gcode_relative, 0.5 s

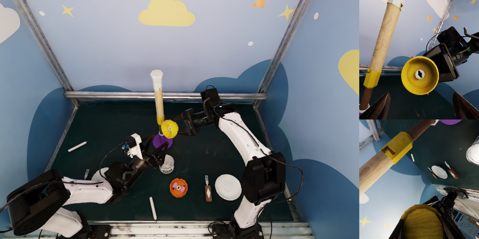R 347 -52 269, 7 87 -48, -67 -32 -67, 48. L 279 12 265, 76 -60 24, -64 -67 37, 89. Camera -125 -53 885, 64 -2 -77, -1 -100 2

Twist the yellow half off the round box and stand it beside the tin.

T1 G91 G1 X0.0 Y0.0 Z0.0 A0.0 B0.0 C0.0 S37.2
T2 G91 G1 X24.9 Y-24.0 Z6.5 A0.6 B0.0 C0.1 S99.0
